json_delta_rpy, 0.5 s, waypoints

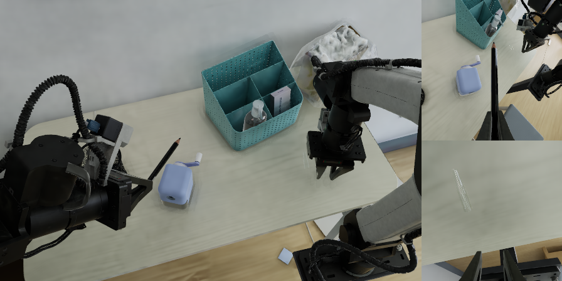R 170 -316 50, -20 5 -98, -32 -95 1, 24. L 150 42 207, 35 -72 -60, -64 -65 41, 7. Camera -119 1 739, 52 -13 -85, -23 -97 1

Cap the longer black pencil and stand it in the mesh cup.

{"right": {"position": {"x": 52.8, "y": 8.1, "z": -11.2}, "rotation": {"roll": -0.3, "pitch": -2.2, "yaw": -9.2}}, "left": {"position": {"x": 12.8, "y": -12.8, "z": 5.7}, "rotation": {"roll": 0.0, "pitch": 0.1, "yaw": -0.7}, "grip": 0.00}}
